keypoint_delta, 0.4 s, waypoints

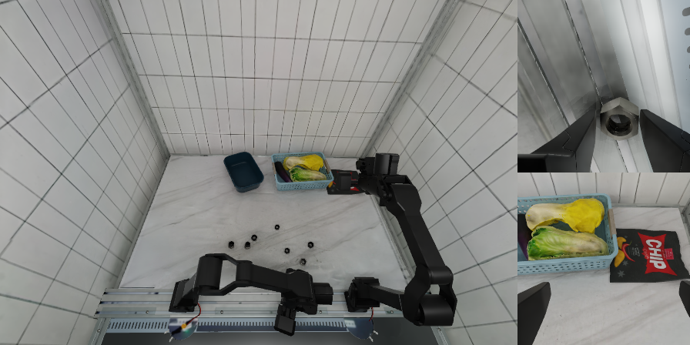R 371 588 494, 0 64 77, 100 -1 1, 86. L 119 866 138, -4 100 0, -30 -1 -95, 29. Camera 880, 2 75 66, 100 -2 0

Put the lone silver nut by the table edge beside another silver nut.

R500500500 L500500502509500528491500472
